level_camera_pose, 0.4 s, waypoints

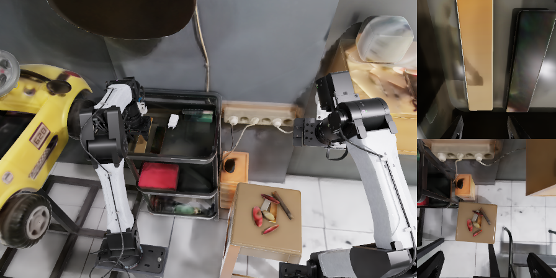R 257 603 455, 6 88 48, 99 0 -11, 95. L -284 858 666, -1 100 -1, 100 1 -9, 50. Camera 920, -3 79 61, 100 3 0
R564651364506588548599500489095 L429714416499600499600501491050

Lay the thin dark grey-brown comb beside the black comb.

L457701407501600500600499506050
